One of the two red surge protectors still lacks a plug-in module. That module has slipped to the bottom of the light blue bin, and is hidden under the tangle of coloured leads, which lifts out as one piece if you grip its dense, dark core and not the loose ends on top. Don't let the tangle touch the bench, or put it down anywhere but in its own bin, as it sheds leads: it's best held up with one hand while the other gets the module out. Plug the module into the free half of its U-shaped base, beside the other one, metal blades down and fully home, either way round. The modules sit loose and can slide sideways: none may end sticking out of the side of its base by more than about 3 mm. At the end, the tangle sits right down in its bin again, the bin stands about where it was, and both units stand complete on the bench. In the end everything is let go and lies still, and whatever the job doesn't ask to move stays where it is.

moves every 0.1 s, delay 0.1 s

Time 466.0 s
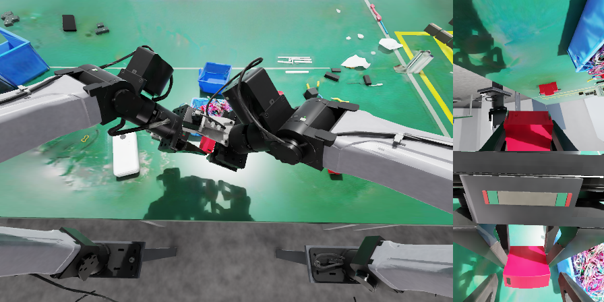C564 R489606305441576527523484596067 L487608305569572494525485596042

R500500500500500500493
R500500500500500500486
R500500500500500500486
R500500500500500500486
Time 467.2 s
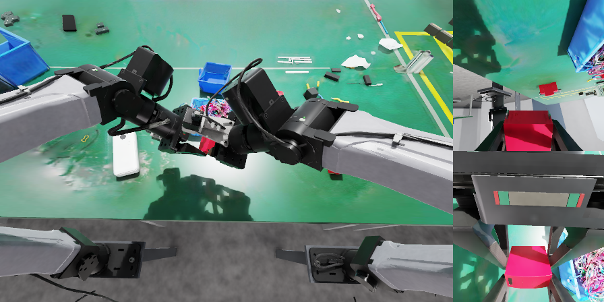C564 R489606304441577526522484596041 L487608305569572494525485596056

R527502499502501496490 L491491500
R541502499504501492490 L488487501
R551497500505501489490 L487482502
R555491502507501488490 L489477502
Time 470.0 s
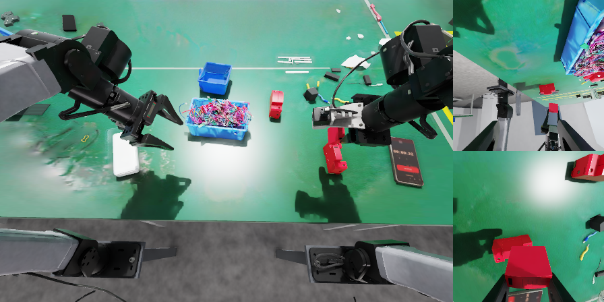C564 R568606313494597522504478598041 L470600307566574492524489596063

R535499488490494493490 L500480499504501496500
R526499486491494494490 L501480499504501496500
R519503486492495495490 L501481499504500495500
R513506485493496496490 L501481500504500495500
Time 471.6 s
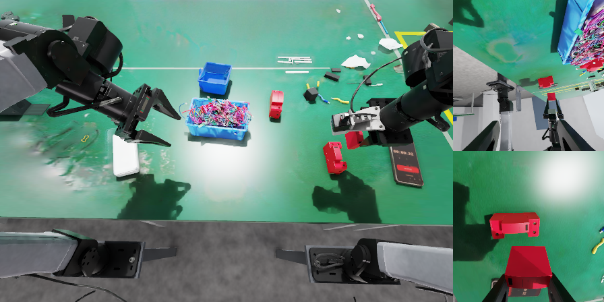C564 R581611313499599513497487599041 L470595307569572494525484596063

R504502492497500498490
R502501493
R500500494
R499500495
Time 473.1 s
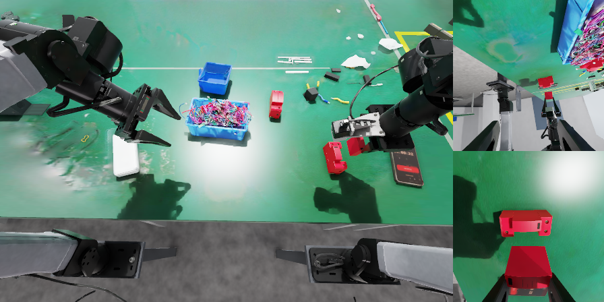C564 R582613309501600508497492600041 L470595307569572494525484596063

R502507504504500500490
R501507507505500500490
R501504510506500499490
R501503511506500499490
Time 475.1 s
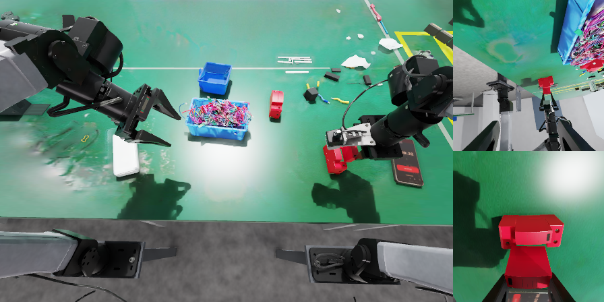C564 R582621309501600509497491600041 L470595307569572494525485596063

R499499502
hold
hold
hold
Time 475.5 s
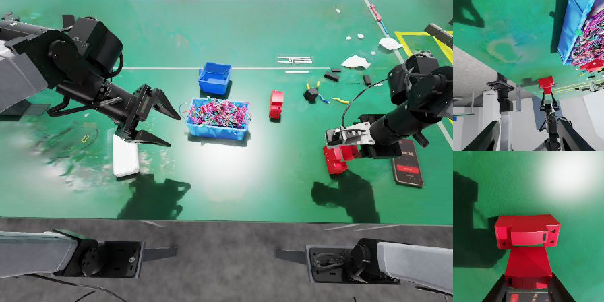C564 R582621310501599510497490599041 L470595307569572494525485596063

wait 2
R500500501
R500501501
R500502501
R500503501
R500504501
R500506500
R500507499
R500508498
R500508498
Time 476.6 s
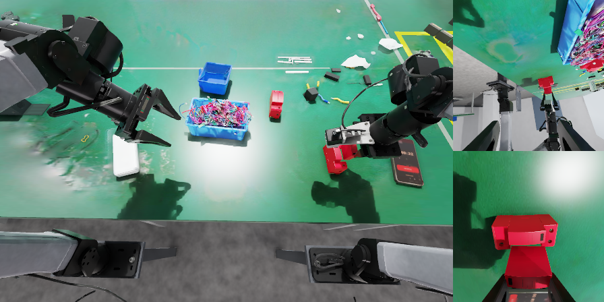C564 R582621310501599511497489599041 L470595307569572494525485596063

R500508498
R500509497
R499510498
R499510499497500500490
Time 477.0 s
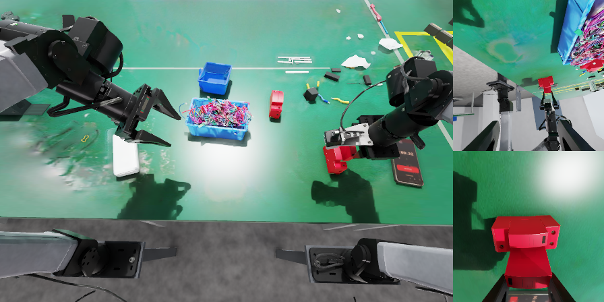C564 R582622310501599511497489599041 L470595307569572494525485596063

R499511501496500500490
R498512501495500500490
R499514501493501500490
R499514502493501500490
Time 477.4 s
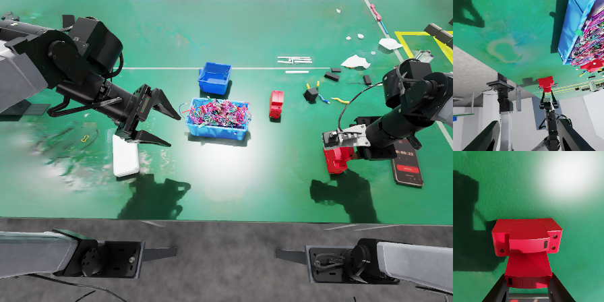C564 R582624310501600510497490599041 L470595307569572494525485596063

R500512502493501500490
R500510502494500500490
R500508502495500500490
R500507501496500500490
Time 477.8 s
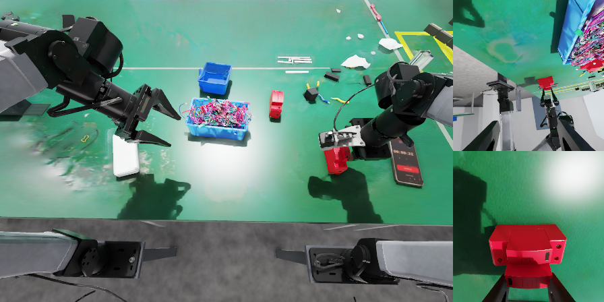C564 R581627310500600505497495600041 L470595307569572494525485596063

R501506501497500500490
R501507501497500499490
R501508501497500499490
R502509500497500500490
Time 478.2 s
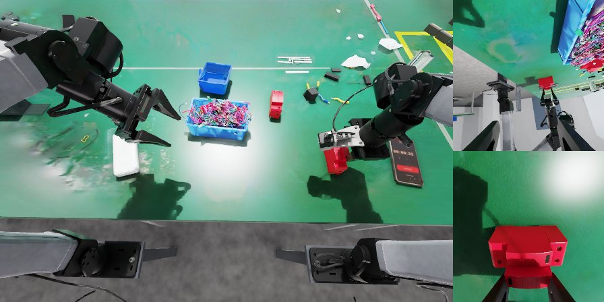C564 R581627310500600505497495600041 L470595307569572494525485596063

R502510500497500500490
R502510500497500500490
R502510500497500500490
R502510500497500500490
R502510500497500500490
R502508500
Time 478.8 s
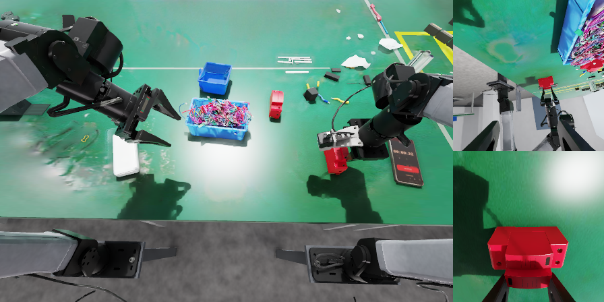C564 R581628310500600504497496600041 L470595307569572494525485596063

R501505499
R501502499
R500502499
R500502499
R500502499
R501502499
R500502499
R500502499
R500502499
R500502499
R500502499
R500502499499500500515
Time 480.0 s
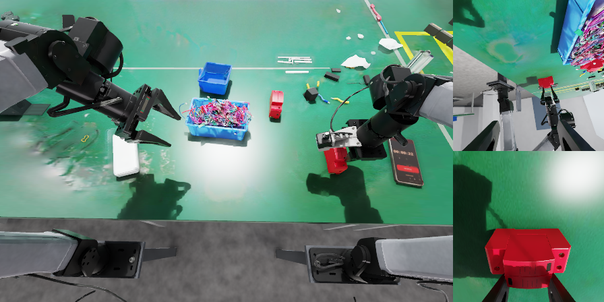C564 R581629311500600503497497600041 L470595307569572494525485596063

R500501499499500500515
R500491499499500500511
R499479497
R499464497
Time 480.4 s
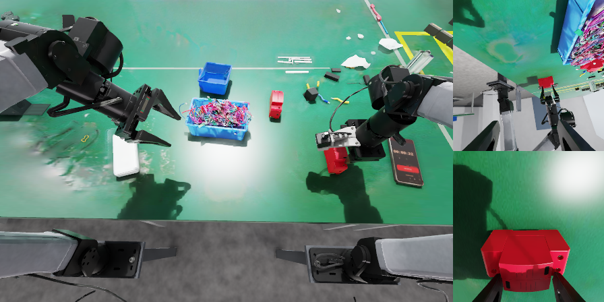C564 R581630311500600503497497600054 L470595307569572494525485596063

R500449498
R500444497
R499444492
R499458487
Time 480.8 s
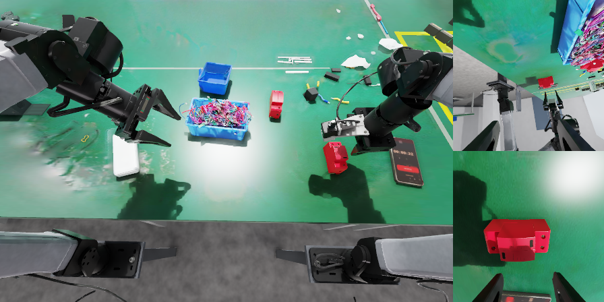C564 R581620314500600504497496600054 L470595307569572494525485596063

R499470486
R499479486
R499480489
R499480492
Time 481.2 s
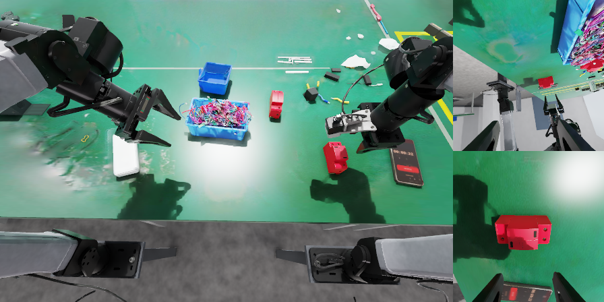C564 R581616312500600500497500600054 L470595307569572494525485596063

R499480493
R499482495
R500488497
R500496498
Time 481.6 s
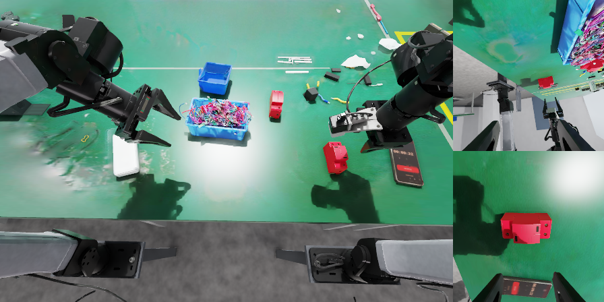C564 R581612311500600502497498600054 L470595307569572494525485596063

hold
hold
hold
hold
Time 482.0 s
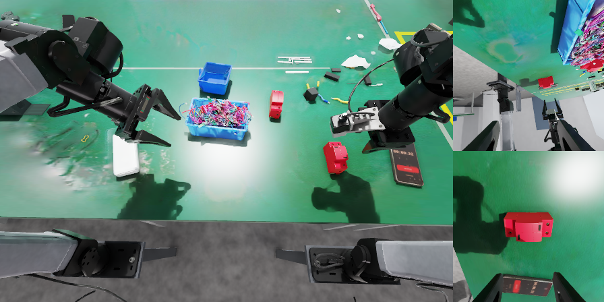C564 R581611310500600502497498600054 L470595307569572494525485596063

hold
hold
hold
hold
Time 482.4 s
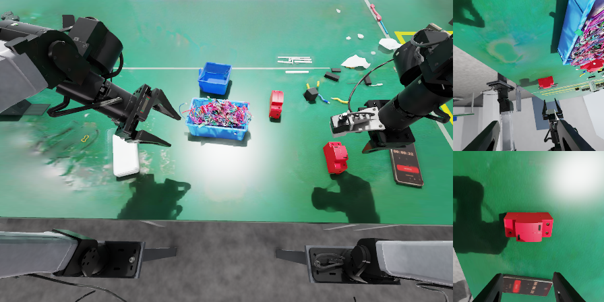C564 R581611310500600502497498600054 L470595307569572494525485596063

hold
hold
hold
hold
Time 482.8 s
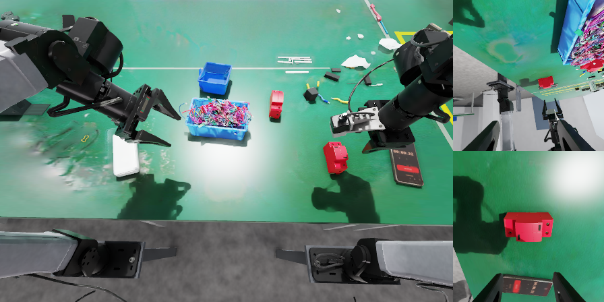C564 R581611310500600502497498600054 L470595307569572494525485596063

hold
hold
hold
hold
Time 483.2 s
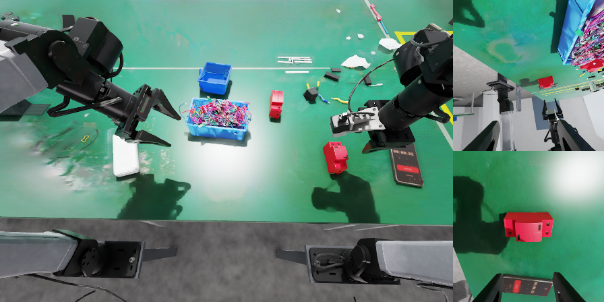C564 R581611310500600502497498600054 L470595307569572494525485596063

done
